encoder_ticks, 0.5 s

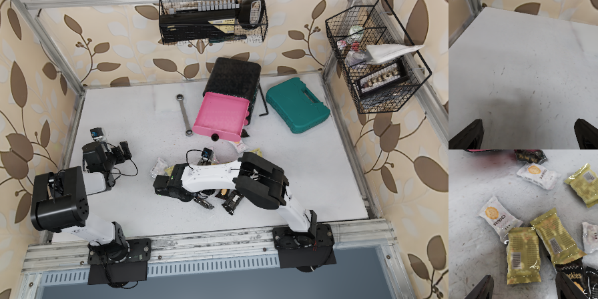R joints 72 122 89 -68 44 104, 224 0 78, 62 -35 -71, -47 -88 2, 58. L joints 10 89 23 35 5 -4, 373 357 70, 85 6 -52, 14 -98 11, 90. Camera -193 -37 969, 50 -3 -87, -8 -100 -1
2863,3435,3059,1271,2552,3230,58,2165,3058,2309,2441,2100,1998,90

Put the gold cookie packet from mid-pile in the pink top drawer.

2843,3462,2996,1384,2557,3200,58,2165,3058,2309,2441,2100,1998,90
